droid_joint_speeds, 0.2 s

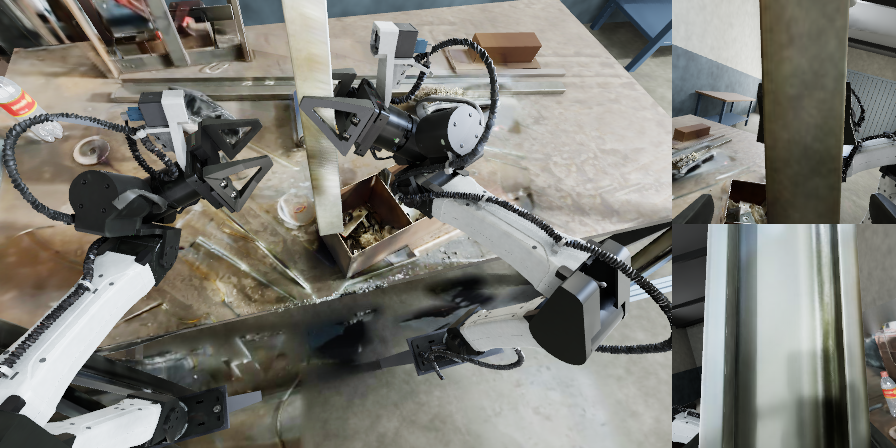R joints 23 85 67 58 -45 51, 315 -44 485, 21 86 46, 95 -8 -29, 72. L joints -24 84 60 54 53 -42, 305 30 419, 15 -94 30, -96 -6 29, 94. Camera 4 7 751, 43 -14 -89, -23 -97 4

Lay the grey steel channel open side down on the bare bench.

[0.00, 0.03, 0.02, -0.10, -0.06, -0.03, 0.67, -0.05, 0.05, 0.05, 0.11, -0.07, -0.04, 0.00]
